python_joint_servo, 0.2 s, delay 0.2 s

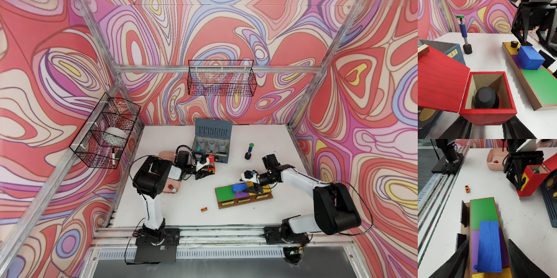R joints 13 83 40 -34 -54 -73, 213 -117 93, -3 82 -57, 100 3 -1, 56. L joints -17 112 43 31 60 34, 324 51 59, 12 -94 -31, -99 -12 0, 36. Camera -121 64 886, 64 -1 -77, -1 -100 0
right.servo_j([0.224, 1.442, 0.699, -0.594, -0.934, -1.270])
right.gripper.move(0.056)
left.servo_j([-0.300, 1.958, 0.745, 0.548, 1.056, 0.602])
left.gripper.move(0.036)

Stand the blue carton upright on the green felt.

right.servo_j([0.301, 1.507, 0.625, -0.329, -0.902, -1.142])
right.gripper.move(0.057)
left.gripper.move(0.021)
